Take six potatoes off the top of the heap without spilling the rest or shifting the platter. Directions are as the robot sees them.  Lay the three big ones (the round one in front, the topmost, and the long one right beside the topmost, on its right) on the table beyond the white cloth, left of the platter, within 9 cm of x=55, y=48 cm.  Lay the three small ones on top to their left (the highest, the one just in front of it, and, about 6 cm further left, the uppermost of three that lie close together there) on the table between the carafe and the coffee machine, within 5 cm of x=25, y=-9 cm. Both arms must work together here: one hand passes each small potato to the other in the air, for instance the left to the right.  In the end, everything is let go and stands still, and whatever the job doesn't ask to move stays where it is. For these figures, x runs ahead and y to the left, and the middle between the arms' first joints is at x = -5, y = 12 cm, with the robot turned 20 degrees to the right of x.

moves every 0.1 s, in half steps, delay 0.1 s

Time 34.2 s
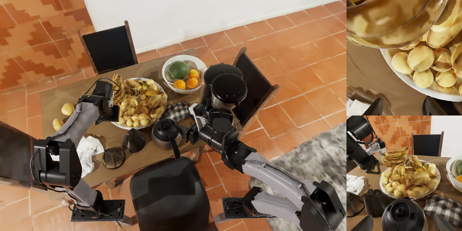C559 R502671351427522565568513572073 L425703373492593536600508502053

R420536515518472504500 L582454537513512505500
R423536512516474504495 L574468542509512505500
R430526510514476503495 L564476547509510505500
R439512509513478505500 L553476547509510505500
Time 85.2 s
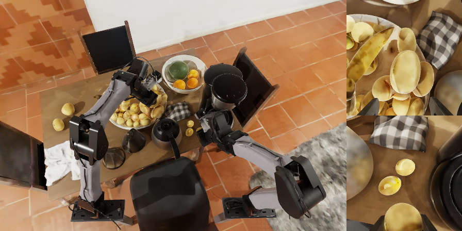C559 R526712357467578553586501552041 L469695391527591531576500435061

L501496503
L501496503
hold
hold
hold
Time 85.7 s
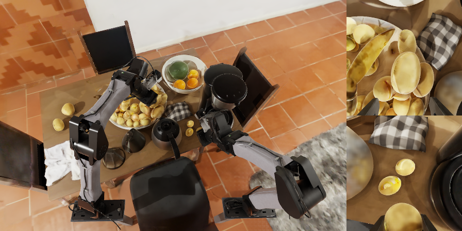C559 R526712357467578553586501552041 L469694392527591532576500435061

R495516507 L509516505
R491534512 L517532511
R490548515 L522544515501498498500
R494558511 L519548511
R495550509 L511548504496496500500
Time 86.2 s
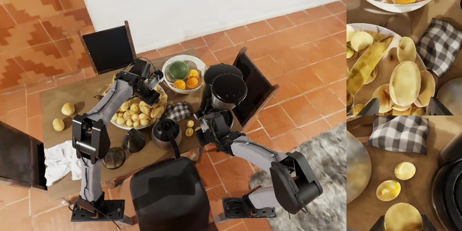C559 R525715359467577555586501551041 L472697395529589534575501434061

R495534507 L504546495493496502500
R495528507 L502546494490496503500
R495528507 L500544494492496504500
R493530506 L501542496493496502500
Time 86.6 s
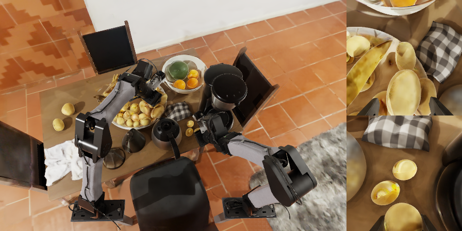C559 R525719360467577554586501551041 L474700396529589534575501434061

R496532505 L501538498495498502500
R497526503 L500538494493498502500
R497524503 L498540495493498502500
R495524502 L498538495493498502500
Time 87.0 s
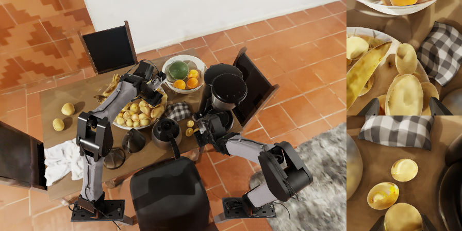C559 R524722361467577554586501551041 L474702397529589535575501434061

R497522503 L496534492493498502500
R497518501 L495532492493498502500
R497514501 L495528492493498502500
R497512501 L495528492495498502500
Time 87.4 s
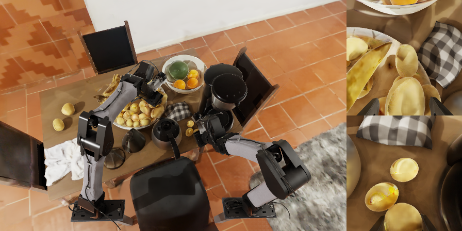C559 R524723361467578554586501551041 L474703398529589534575501434061

R497512501 L495528492495498502500
R497512501 L495528492493498502500
R497510501 L495520492493498502500
R497506501 L496512494
L496508494
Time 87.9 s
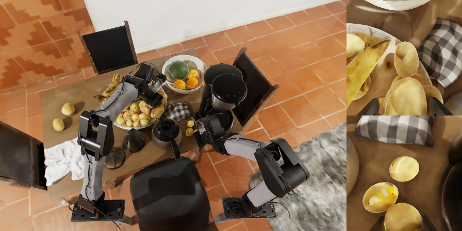C559 R524725361468578553586501551041 L474706397528590533575500434062

L497504497
hold
hold
hold
R498498499502500501514 L499498502502498501460
